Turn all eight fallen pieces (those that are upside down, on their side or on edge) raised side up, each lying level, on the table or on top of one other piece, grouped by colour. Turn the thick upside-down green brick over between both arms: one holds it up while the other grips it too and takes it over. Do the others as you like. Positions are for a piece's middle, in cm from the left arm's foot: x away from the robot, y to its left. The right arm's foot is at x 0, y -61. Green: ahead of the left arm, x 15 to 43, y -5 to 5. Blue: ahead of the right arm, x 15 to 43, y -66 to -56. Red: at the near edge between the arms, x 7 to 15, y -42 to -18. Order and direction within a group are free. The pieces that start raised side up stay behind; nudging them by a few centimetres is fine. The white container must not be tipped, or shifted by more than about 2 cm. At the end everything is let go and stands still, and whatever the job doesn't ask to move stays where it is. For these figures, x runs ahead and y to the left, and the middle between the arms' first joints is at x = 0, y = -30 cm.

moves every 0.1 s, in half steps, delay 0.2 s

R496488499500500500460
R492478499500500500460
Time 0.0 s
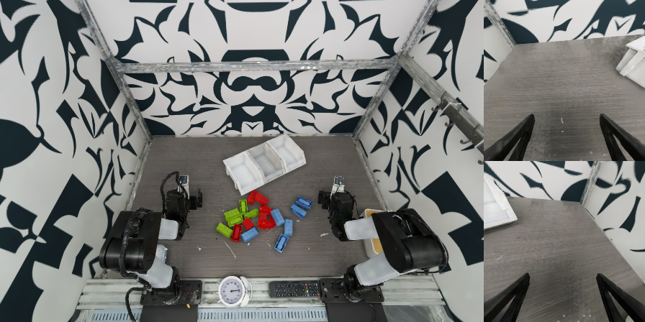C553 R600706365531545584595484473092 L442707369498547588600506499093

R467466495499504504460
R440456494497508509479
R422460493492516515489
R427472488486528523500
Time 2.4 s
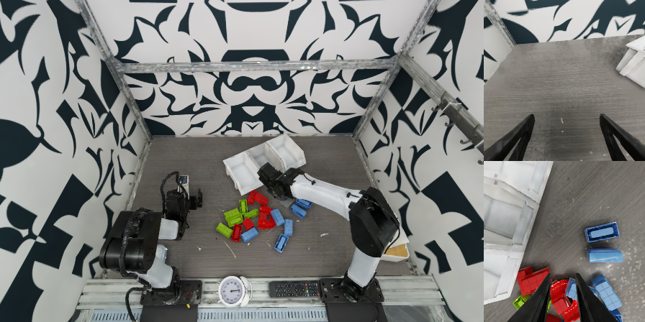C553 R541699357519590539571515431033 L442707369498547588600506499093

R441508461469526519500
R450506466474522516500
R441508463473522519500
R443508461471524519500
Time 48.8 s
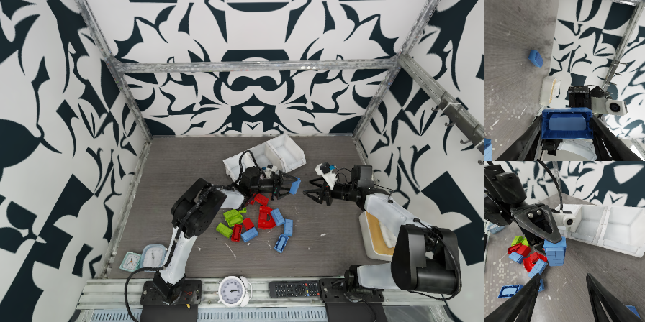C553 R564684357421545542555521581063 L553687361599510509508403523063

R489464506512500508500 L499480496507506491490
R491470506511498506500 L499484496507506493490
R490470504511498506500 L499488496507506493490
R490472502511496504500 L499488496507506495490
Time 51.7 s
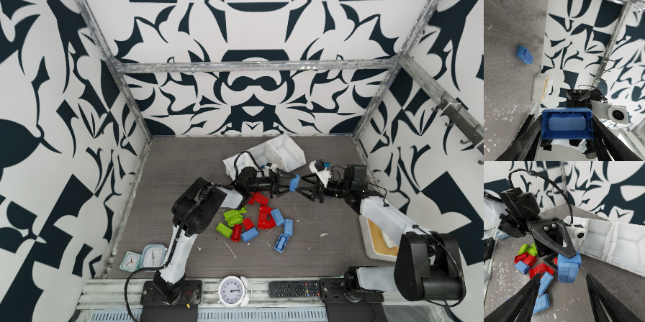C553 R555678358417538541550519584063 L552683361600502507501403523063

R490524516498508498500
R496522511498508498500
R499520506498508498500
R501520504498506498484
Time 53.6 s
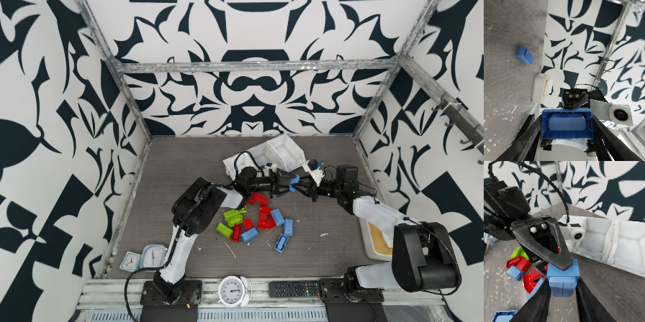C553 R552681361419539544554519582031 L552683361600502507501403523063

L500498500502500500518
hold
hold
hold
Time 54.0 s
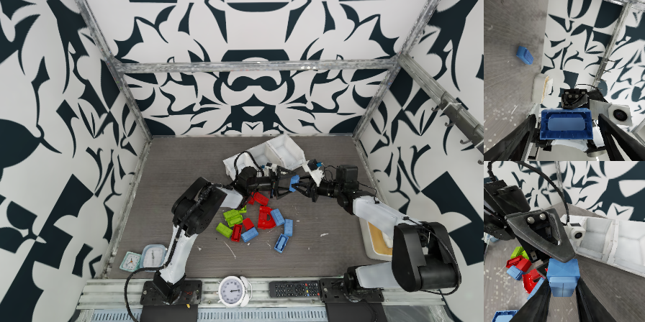C553 R552682361419539544554519582031 L552683362600502507501403523088

R509496494 L488500498
R519494491 L477502496
R530498485499500496490 L466506481505504507500
R540500483499500494490 L456512469509508515500
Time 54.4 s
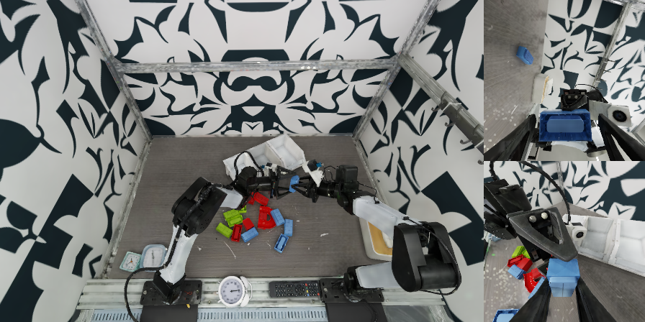C553 R552682360419539543553520582031 L552683362600502507501403523088

R541502479496498487490 L459512450515514528500
R539504479494494479490 L468512440518518536500
R539504481491492469490 L472524432519522543468
R542506483488492462490 L474544427518522550468
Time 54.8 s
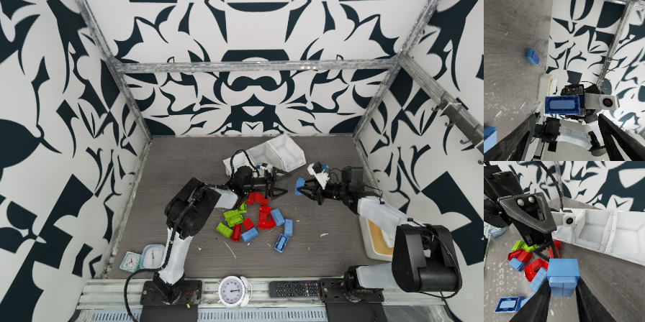C553 R558685358421544542554521581031 L547683360599509507508402519088

R545522480482494452490 L475562423515524554483
R548536474475494449490 L479568420513524557500
R552546471471496446490 L481560424515522556500
R556546470470496444490 L480548430519520554500
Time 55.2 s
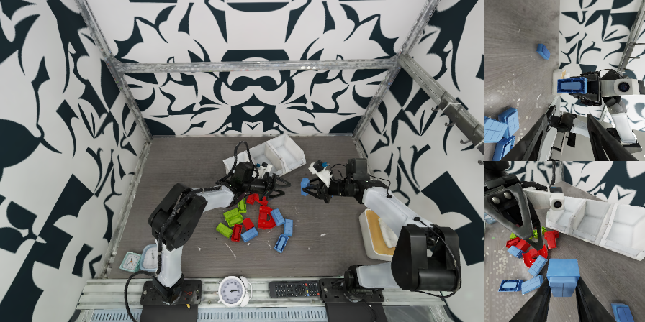C553 R563684357427558536553515583031 L543684353596529501528404506057

R556542470470494444490 L478540431521520553500
R558540472472494442490 L477540433521520553500
R556540470472494442490 L475540435519520556500
R556538468472494442490 L473542436519518556500
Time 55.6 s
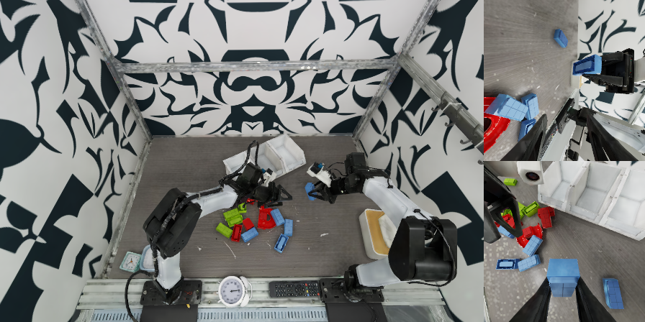C553 R570689355442577527555512583031 L543689343586551497551414492057

R556536470472494442490 L471540436519518556500
R558534472472494442490 L469538436519518556500
R559532474472494442490 L470536440521516555500
R560532472472494442490 L468534442521516555500
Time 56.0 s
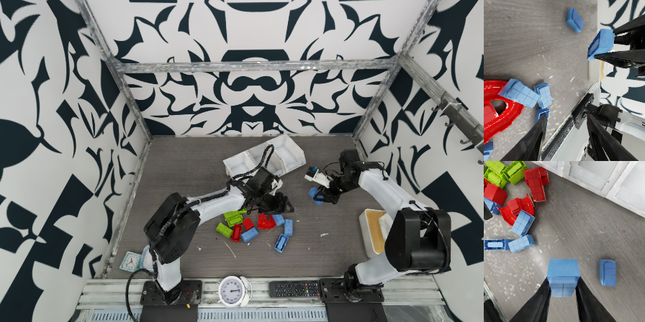C553 R575694353463592515554509584031 L542693335571570496568430478057

R562530473474494441490 L466538443521516555500
R562528473474494439490 L465538445519516556500
R562526473474494441490 L463544447520514558500
R561522476474496443490 L462552452518514560500
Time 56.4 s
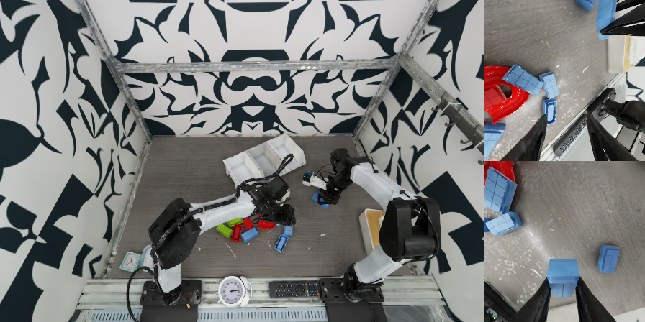C553 R581700351485599503552505585031 L542695327554584500578450463057

R551512479481498457490 L462554464511508551500
R545508480486500462490 L458556468508508547500
R541506481488500467490 L457550473507506543500
R537508482489502471490 L463544474509506541500
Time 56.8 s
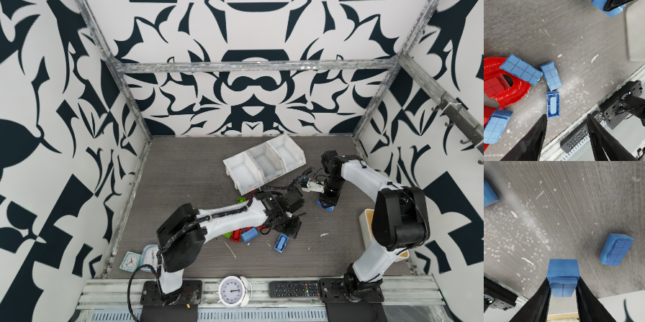C553 R586704350506600493550503587031 L542697320537593506583470453057

R533510480488502476490 L469542471506508537500
R529510481488502480490 L467542475504506534500
R525512480489502482490 L466544481503504530500
R523514480491502481490 L467544483503502528500
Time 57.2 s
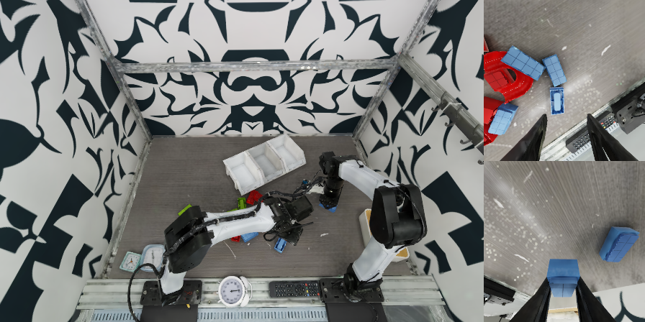C553 R589706349514599491549501587031 L541700317527596510584482449057

R523516480491502483490 L468542481501502528500
R521514480491500485490 L471538483500502524500
R519510479491502485490 L471534487497502521500
R519506481492502487490 L470528489497500519500
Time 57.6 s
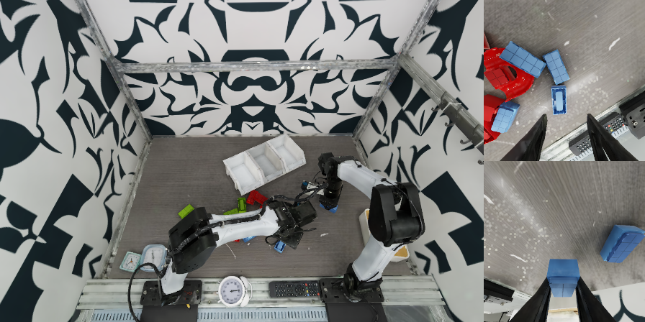C553 R590708349517598490549500587031 L541702316521597513584489447057

R517504479490502488490 L470528489497500519500
R517504479490502488490 L470528489497500519500
R516504477490502488490 L472528488497500519500
R515502479492500489490 L474524488496500515500
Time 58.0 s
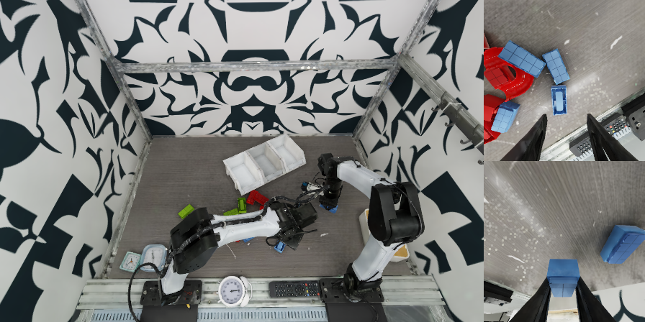C553 R591709350518598490549500587031 L540703315520597513584490447057

R511500482493500493490 L482516491498500511500
R506500487495500495490 L489508496499500506500
R503498493 L491506497
L496504499
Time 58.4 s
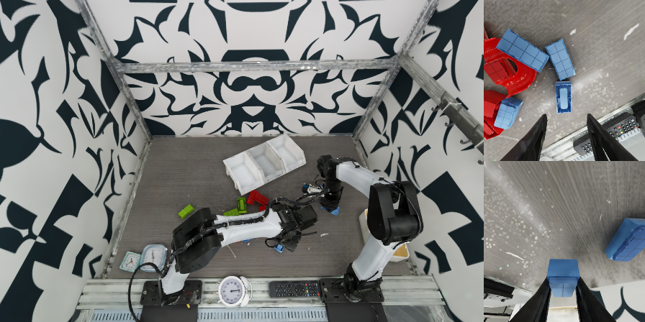C553 R592709348522597487550500587031 L538705314514598512584495447057

L498504498
hold
hold
hold
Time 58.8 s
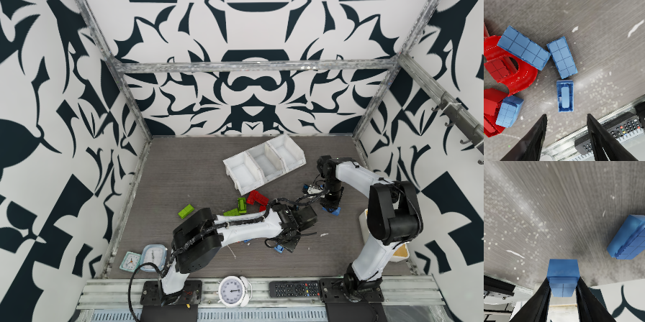C553 R593709347523596486550500587031 L537705314512598512584496447057

hold
R498510500 L500512502
R498520502 L502520502498498502500
R499534504 L505536503499498504500
R498546511 L507548505499496506500
R498546512 L507550507499496504500
R499540516507500503490 L507546507499496504500
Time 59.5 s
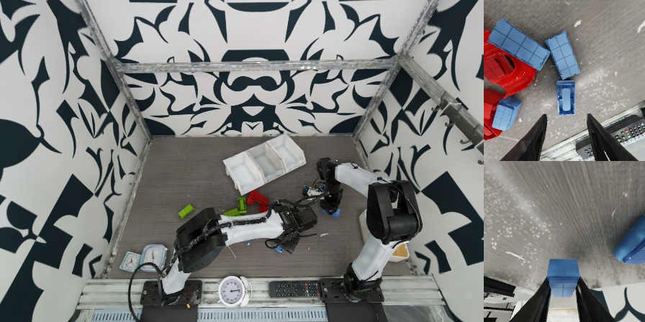C553 R593712345523596484550502587031 L537709314510599511584498447057

R497530519509500503490 L509534507
R497522519509500503490 L507530507500496500500
R498514514507500503490 L507520507
R498510512 L505516507502496500500
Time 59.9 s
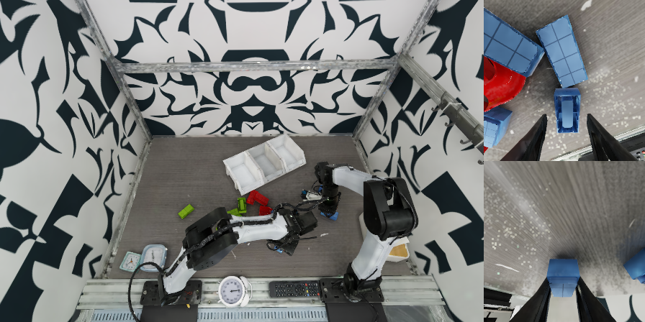C553 R593718345523596484550502587031 L537717314506599510585501447057

R498506511504500501527 L503510506
R498504511502500502527 L501506506
R499504508502500502518 L501500504
R499504508 L503498504
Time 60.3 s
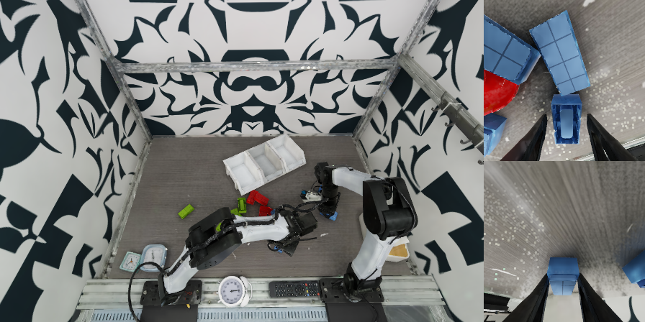C553 R593719346523596485550501587047 L537720315505599510585501447057

R499502508
R499502508
R497490507 L503498504500498498487
R495478505 L500498502500498498487
